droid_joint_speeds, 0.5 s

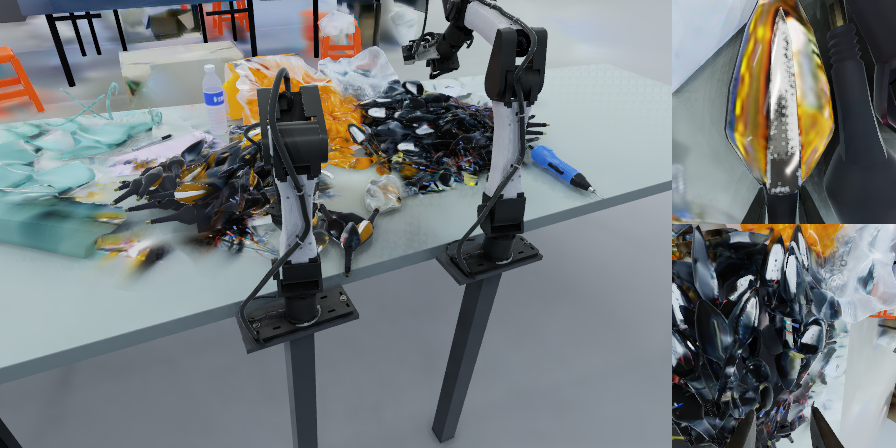R joints -13 106 112 -56 -6 -91, 475 -328 271, 65 -4 -76, 75 -17 64, 34. L joints -13 82 40 -42 5 33, 223 164 22, 9 -11 -99, -72 -69 1, 20. Camera -594 414 678, 74 -32 -59, -39 -92 1

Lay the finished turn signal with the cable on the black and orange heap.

[0.10, -0.20, -0.27, 0.01, 0.06, 0.33, 0.57, 0.02, -0.10, 0.46, -0.54, 0.00, -0.07, 1.00]
